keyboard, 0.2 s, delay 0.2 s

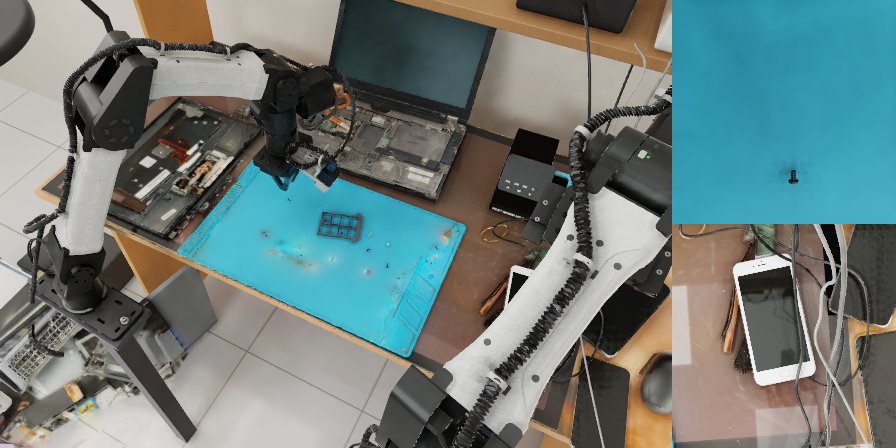R 291 504 357, 23 89 40, 85 1 -52, 94. L -93 750 687, 1 100 1, -51 2 -86, 21. Camera 809, 0 79 61, 100 0 0

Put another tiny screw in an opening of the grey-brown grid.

L> f13 s1
